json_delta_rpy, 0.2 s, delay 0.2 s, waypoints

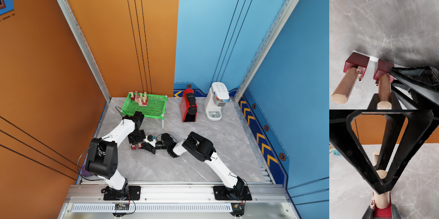R 273 221 31, 2 99 -11, 100 -2 -1, 22. L 272 237 77, 0 -2 -100, 35 -93 1, 16. Camera -124 66 892, 64 0 -77, 0 -100 -1

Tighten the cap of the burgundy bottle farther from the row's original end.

{"right": {"position": {"x": -2.1, "y": -0.8, "z": -1.2}, "rotation": {"roll": 0.1, "pitch": 0.3, "yaw": 1.0}, "grip": 0.00}, "left": {"position": {"x": 0.7, "y": 0.4, "z": -0.4}, "rotation": {"roll": -0.5, "pitch": -0.5, "yaw": -9.8}, "grip": 0.00}}
